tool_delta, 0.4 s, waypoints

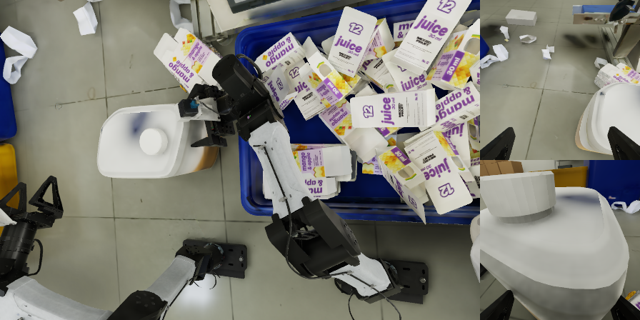R -384 668 54, -94 18 -28, -27 7 96, 95. L -671 497 -81, -16 48 86, 98 -1 18, 94. Camera 854, -37 93 -4, 93 37 0

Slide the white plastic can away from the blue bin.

R513512552494498495500 L500500500500500500501
